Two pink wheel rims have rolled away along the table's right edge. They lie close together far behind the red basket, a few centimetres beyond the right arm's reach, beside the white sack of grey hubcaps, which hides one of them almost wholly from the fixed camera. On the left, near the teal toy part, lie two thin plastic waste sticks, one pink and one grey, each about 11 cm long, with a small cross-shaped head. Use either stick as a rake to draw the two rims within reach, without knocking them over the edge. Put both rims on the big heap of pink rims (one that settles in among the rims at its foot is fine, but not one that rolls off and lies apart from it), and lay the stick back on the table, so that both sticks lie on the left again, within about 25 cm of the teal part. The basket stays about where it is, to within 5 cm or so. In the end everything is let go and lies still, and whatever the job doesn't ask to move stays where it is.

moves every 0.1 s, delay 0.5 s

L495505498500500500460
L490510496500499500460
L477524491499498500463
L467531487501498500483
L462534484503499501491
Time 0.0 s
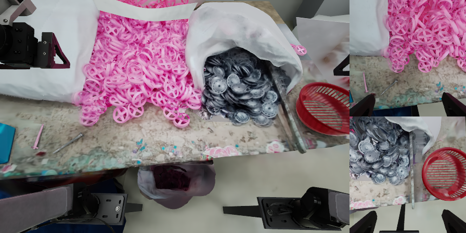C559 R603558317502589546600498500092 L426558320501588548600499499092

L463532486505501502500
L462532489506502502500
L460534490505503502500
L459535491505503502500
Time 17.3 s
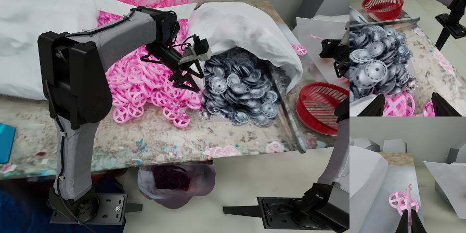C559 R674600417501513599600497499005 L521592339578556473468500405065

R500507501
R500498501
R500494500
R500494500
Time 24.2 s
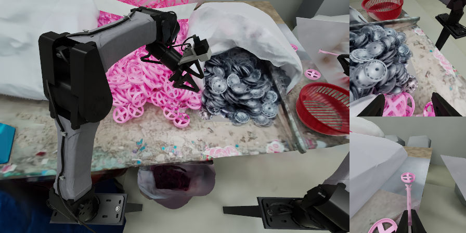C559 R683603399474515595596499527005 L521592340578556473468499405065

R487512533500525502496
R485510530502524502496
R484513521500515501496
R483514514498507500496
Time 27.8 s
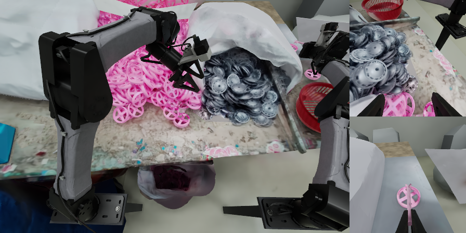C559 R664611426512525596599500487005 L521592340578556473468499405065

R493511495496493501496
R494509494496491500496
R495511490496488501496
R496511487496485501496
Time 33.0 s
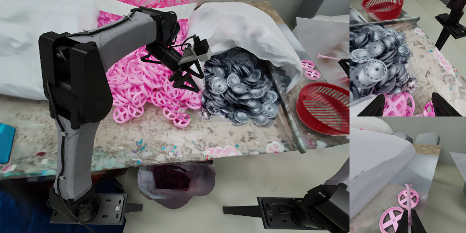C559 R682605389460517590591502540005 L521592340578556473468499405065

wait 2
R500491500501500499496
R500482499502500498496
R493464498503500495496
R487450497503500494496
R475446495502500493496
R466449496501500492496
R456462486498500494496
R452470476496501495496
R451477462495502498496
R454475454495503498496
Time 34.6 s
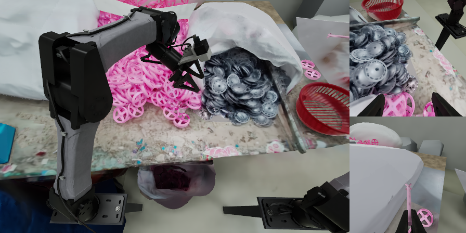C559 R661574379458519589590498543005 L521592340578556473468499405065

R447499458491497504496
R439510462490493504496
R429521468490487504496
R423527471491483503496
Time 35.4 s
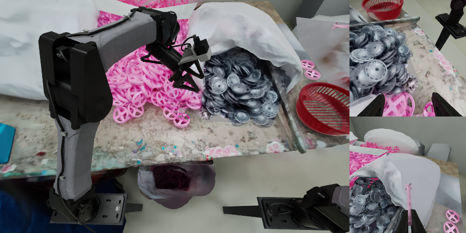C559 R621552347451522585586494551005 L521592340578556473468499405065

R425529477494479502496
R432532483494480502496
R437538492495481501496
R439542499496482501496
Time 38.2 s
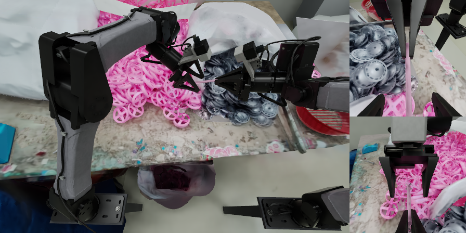C559 R532585336409527532533500594005 L521592340578556473468499405065

L500500500500500500460
L499500500500500500460
L499500500500500500473
L500500500500500500485
L500500499500500500492
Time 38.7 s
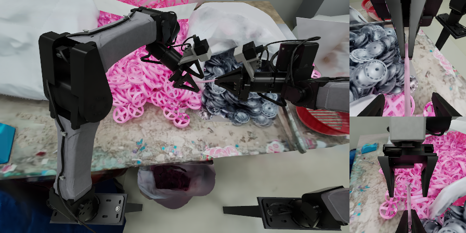C559 R532585336409527532533500594005 L521592340578556473468499405046

L500500499500500500492
L500500500500500500492
R500499500500500500520
R500499500500500500520
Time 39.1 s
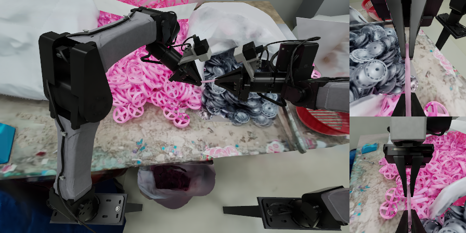C559 R532585336409527532533500594005 L521592340578556473468500405008

R500499500500500500515
hold
hold
hold
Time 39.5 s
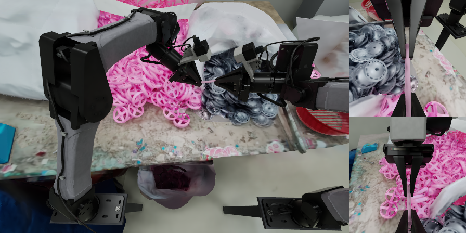C559 R532585336409527532533500594008 L521592340578556473468499405008

R505496498500500500540 L494497501
R510494497500500500540 L487495501
R526487493500502500540 L472491502501499500492
R540480489499503500524 L457487502500497501492
R558473489499510498514 L442485497499488503492
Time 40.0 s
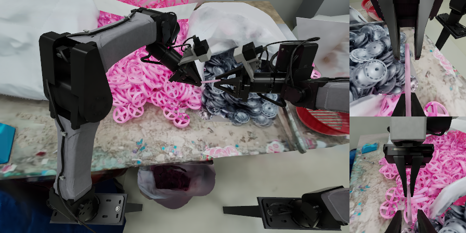C559 R532585336409527532533500594023 L521592340578556473468499405008

R565472488498514497500 L433482488498480505492
R572474489496519496500 L429476481500471506492
R576475491494523495500 L430471488506464508492
R580474493493525494500 L431478493506460509492
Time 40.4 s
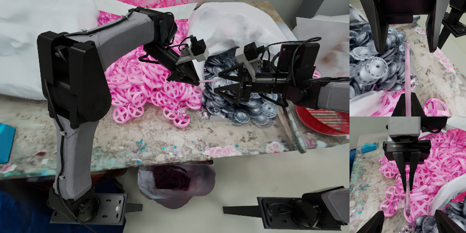C559 R537584336411528535537502593083 L516593342579556474469500405008

R581472494494527493500 L432485499504458510492
R581475494493527493500 L430492501502456511492
R581478494492528493500 L427494500501454512492
R579486502491525493500 L423494496500453513492
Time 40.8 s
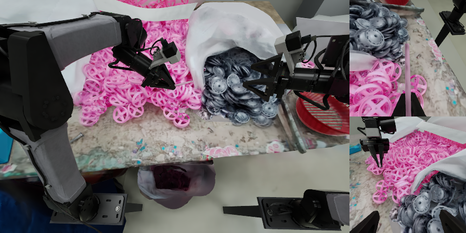C559 R562577336422532553557502582085 L493591334579560489494490401008

R578494510489523493500 L421492495500452513492
R575508520487520495500 L419495493500453513492
R573517525486518496500 L418500491498454513492
R574518528487518496500 L416510488497459511492
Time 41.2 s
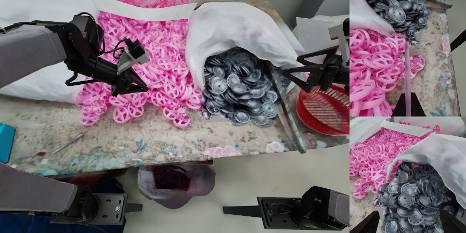C559 R589568337444539573580502560085 L472589329571568520536490407008

R576515531487518495500 L416518485495463509492
R580513532488519495500 L416527481494468507492
R581514531487519495500 L419530479494472507492
R578520530487519497500 L421530479494475507492
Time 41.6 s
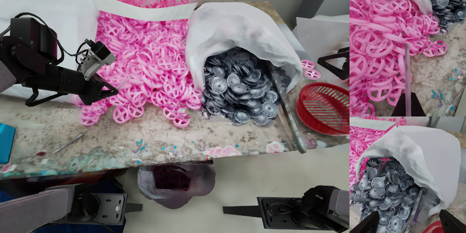C559 R614568344464549580592503540085 L448587325547575546574494433008

R574525529487518498500 L421532481494477508492
R562539528488514499500 L420534483494479508492
R553550527489510500500 L418534483494479509492
R543559527490506501500 L417533483494479510492
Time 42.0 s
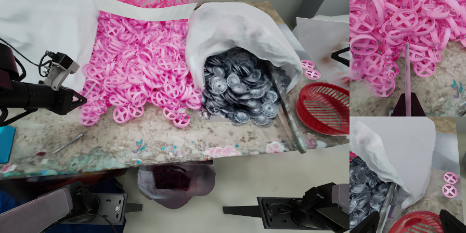C559 R639573358481559579597501523085 L422595319525580554594492467008

R540562528491504501500 L417532482494479510492
R531556527493503500500 L428528486495482510492
R523549525494502500500 L437524490496486511492
R512541522496502500500 L454519497498491511492
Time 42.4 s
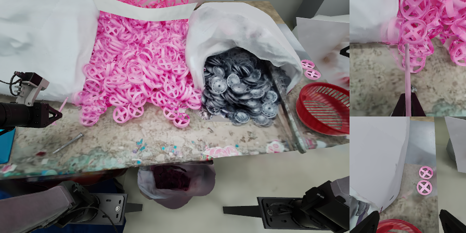C559 R659584371493566574599499510085 L399606312511585551599490495008

R506535522497502500500 L465518500499494511492
R498528518 L475517502500496510492
R498520518 L482519500500497508492
R500510511 L486518498499497506492
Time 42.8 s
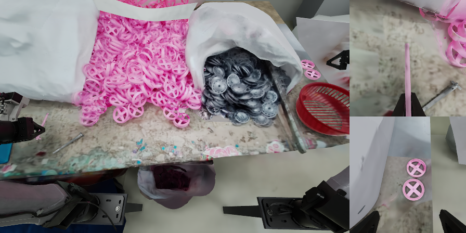C559 R670604381494572570600501507085 L381619306502589545598490515008

R504502506 L487514498499497505492
R506499501 L487509498499497505492
R505499501 L488507497499497505492
R505499501 L489506496499497505492
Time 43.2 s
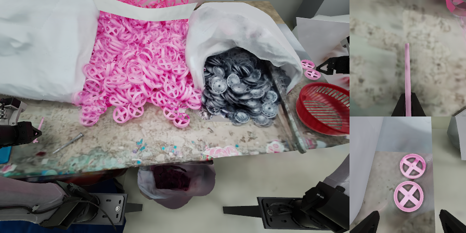C559 R670615387494574567600502507085 L375625307496589545598495517008

R505499501 L490505495498497504492
R504500500 L491504495498497504492
R503503499 L491503496498497504492
R502504499 L491503496498497504492
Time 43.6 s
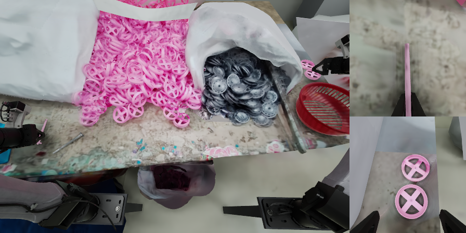C559 R669616388494574567600502507085 L374628307496589546598496517008

R501504499 L491503495498497504492
R501502500 L492502496498497503492
L494502497499498502492
L497501499
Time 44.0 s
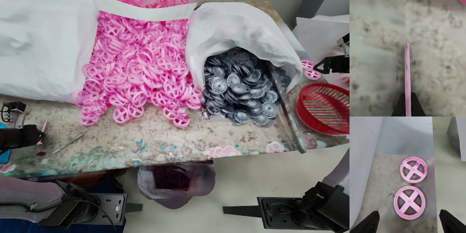C559 R670615388495573568600500506085 L374629307495589546598496517008

hold
hold
hold
hold
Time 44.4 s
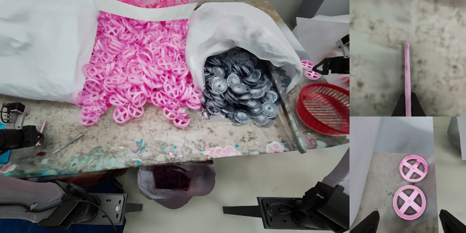C559 R670616388495574568600501506085 L372629306491589544598500520008

hold
hold
hold
R500506503 L501500500500500499520
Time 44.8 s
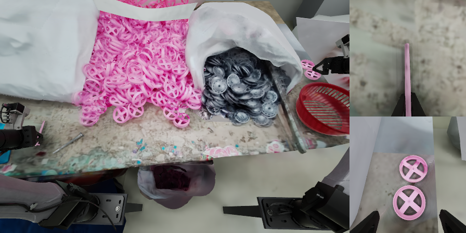C559 R670616389496573568600501506085 L372630306491589544598500520008

R500511506 L501500500500500499520
R499521509 L501492496500500499516
R499528510 L502484492
R498531510 L506468487
R498530510 L510452485
R497519508 L519430498502505502500
R497514506 L527418510503509502500
R497511504 L537417518502511501500
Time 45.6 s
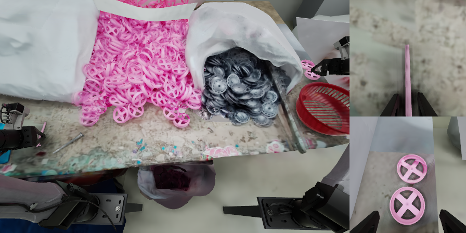C559 R671621390495574567600502505085 L371630305490589544598500521027

R496508503 L546422520501511498500
R495509502 L550428517500509496500
R495509501 L549429513499507495500
R494509500 L549425512499506496500
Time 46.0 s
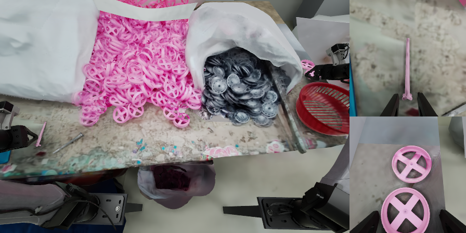C559 R672628391496574567600501505085 L373615303489589544598502522027

R494509500 L550422512499506497500
R495508500 L550423510499506497500
R495506499 L548428507498505497500
R496506498499499501461 L540446502495503496500
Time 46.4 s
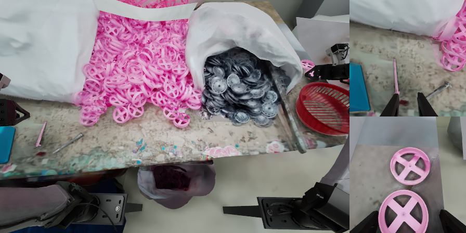C559 R672628392496573568600500505085 L384593312494588548600502509027

R496506498499499501461 L532463499493502495500
R497505496498500501479 L521484492492500495500
R498505495497500501483 L513494489494499497500
R498506494496500501483 L509497488495499498500
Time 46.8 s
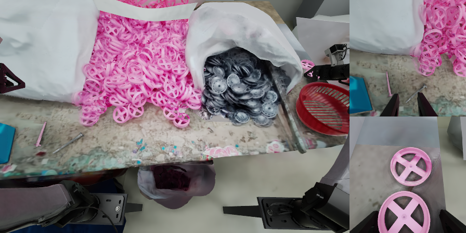C559 R672628393497572569600500505085 L397567321497585553600503500027

R497506494496500501483 L507496491
R497505495496500501490 L506495493
R498505495497500501490 L505494495
R498495495498500500490 L504494496
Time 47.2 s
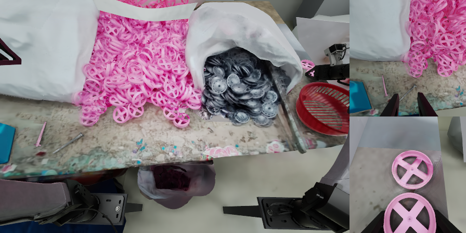C559 R671628394496571570600500506063 L403559323501587550600500498027

R497486494499500499490 L503495498
R497467493502500498490 L502498498
R497448493505500496490 L501499499
R499440497507500495490
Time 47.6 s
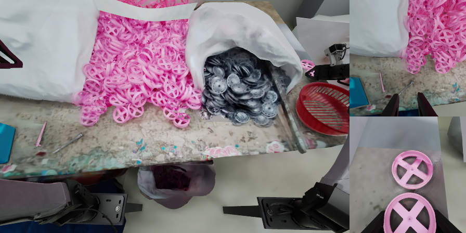C559 R671628394496571570600500506063 L404559322502588548600498498027

R502433501510500493490
R506435508512499492490
R507439511513499492490
R508444513513499493490
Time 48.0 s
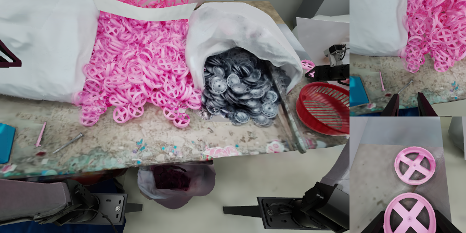C559 R669628390495574567600501505063 L405558321502588547600499498027

R507447512513499493490
R507447512513499493490
R507447513513499493490
R508449513513499493490
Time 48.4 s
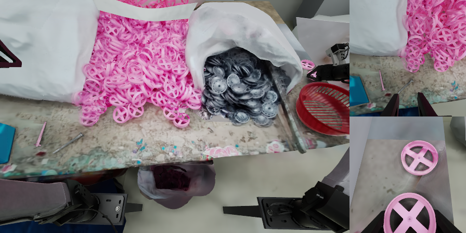C559 R668625388496575565600502505063 L405558321502588547600499498027

R507460512511499494490
R505475509508499497490
R503490506504498499490
R501498503
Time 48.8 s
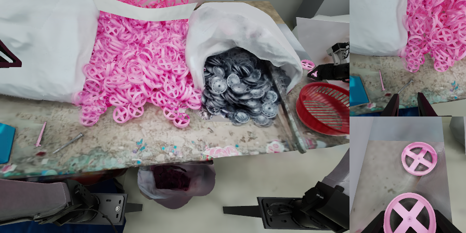C559 R668622388497575566600500505063 L405558321502588547600499498027

R501502501
R499510499
R499513498497500502490
R499513498497500502490
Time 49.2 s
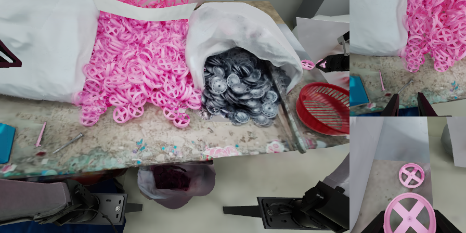C559 R670611390500568573600494505063 L405558321502588547600499498027

R500513498497500502490
R499514498497500502490
R499514498497500502490
R498515497497500502490
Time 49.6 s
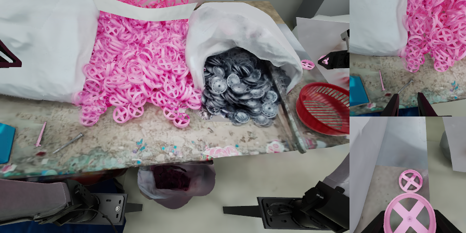C559 R670608392500566575600493506063 L405558321502588547600499498027

R499512498
R499507498
R499504499
R499503499
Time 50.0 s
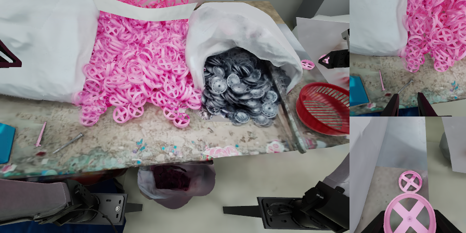C559 R670609392500567574600494506063 L405558321502588547600499498027

R499503499
R500503499
R500502499
hold
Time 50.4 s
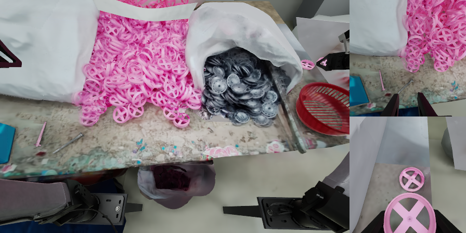C559 R670611391499568574600494506063 L405558321502588547600499498027

hold
R496492496501501501490
R494483492
R488455484504503502490
R485414481509505500490
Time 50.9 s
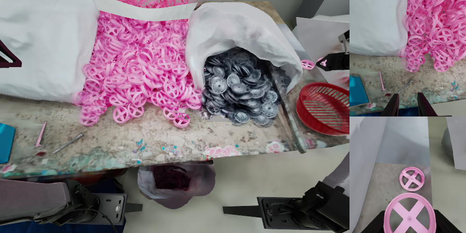C559 R670611391499568573600495506063 L405558321502588547600499498027

R478383478513506499490
R473370477516507498490
R457389471513506499490
R442415468508505500490
R430434469505504500490
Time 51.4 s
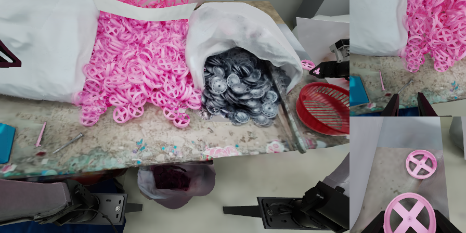C559 R665618385494574567600503505063 L405558321502588547600499498027

R427439470504505499490
R427438467505506498490
R428436463505507497490
R426447467504505497490
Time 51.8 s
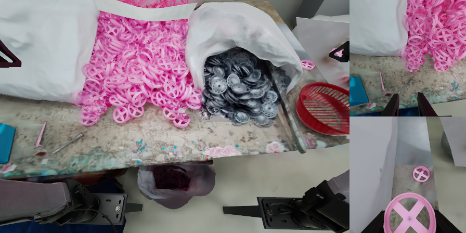C559 R654586375498566575600502501063 L405558321502588547600499498027

R424459472503503498490
R423477478502500499490
R423487482501498499490
R424489485502497499490
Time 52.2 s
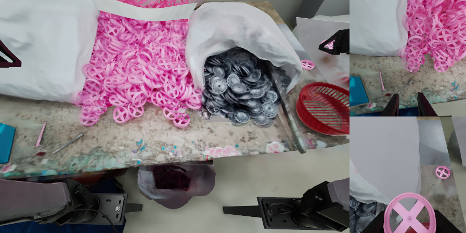C559 R627573367496565576600502503063 L405558321502588547600499498027

R424484487504496499490
R424480488506496499490
R425477489507496500490
R427479492507497500490
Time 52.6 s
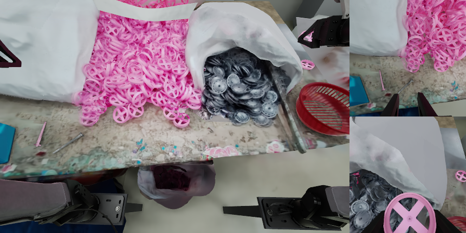C559 R597567361489566575599501513063 L405558321502588547600499498027

R428482496507497501490
R430493506507497501490
R431502514506496501490
R431508520506496502490
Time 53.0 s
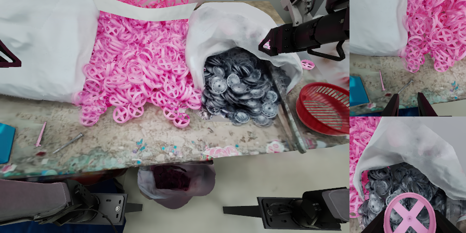C559 R566569357479568570596501528063 L405557321502588548600499498027

R430508523507495503490
R430505524508495504490
R430503525509495504490
R437502527508497504490
